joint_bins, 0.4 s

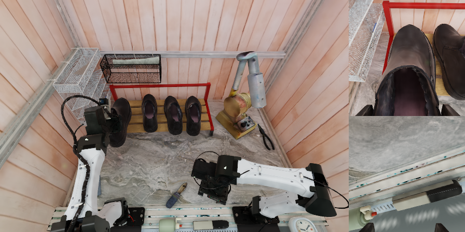R joints 71 80 64 -74 -10 93, 47 -80 131, -16 7 -98, -37 -93 0, 60. L joints 9 64 62 -30 3 2, 351 350 283, 85 8 -53, 9 -100 0, 68. Camera -120 78 871, 64 -2 -77, -1 -100 1

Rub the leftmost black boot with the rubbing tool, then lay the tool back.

128 128 128 128 128 128 166 126 145 132 144 124 126 75
